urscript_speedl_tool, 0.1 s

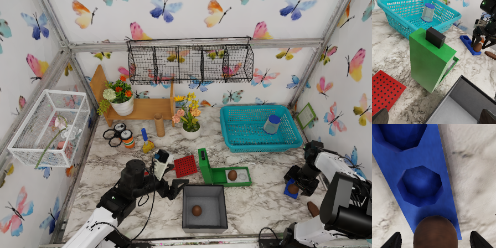R 451 844 366, 0 100 0, 69 0 -73, 66. L -36 683 345, 80 36 48, 58 -28 -76, 91. Camera 886, -1 76 65, 100 1 0

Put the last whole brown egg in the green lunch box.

speedl(in_tool([0.001, 0.007, -0.001, 0.00, 0.00, 0.00]), a=5) # right
rq_move(72) # right
speedl(in_tool([0.000, 0.000, 0.000, 0.00, 0.00, 0.00]), a=5) # left
rq_move(1) # left
